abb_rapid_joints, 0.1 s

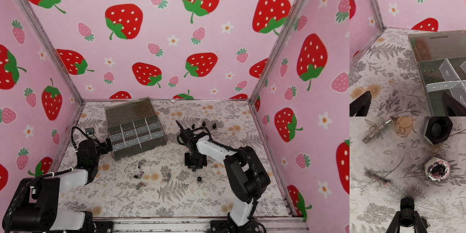R joints 30 103 65 -53 0 32, 265 -153 34, -1 -1 -100, -3 -100 1, 20. L joints -1 83 24 35 -13 -4, 383 332 105, 90 20 -39, 21 -98 -2, 95. Camera -106 -53 892, 63 -1 -78, -1 -100 0
T_ROB_R: MoveAbsJ [30.5,103.0,65.4,-53.4,0.0,31.5], vmax, fine, tool0;
T_ROB_R: g_MoveTo 20.1;
T_ROB_L: MoveAbsJ [-1.5,83.4,24.1,35.1,-13.1,-3.8], vmax, fine, tool0;
T_ROB_L: g_MoveTo 95.0;

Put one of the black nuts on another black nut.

T_ROB_R: MoveAbsJ [30.5,103.5,64.9,-52.3,0.3,31.2], vmax, fine, tool0;
T_ROB_R: g_MoveTo 9.8;
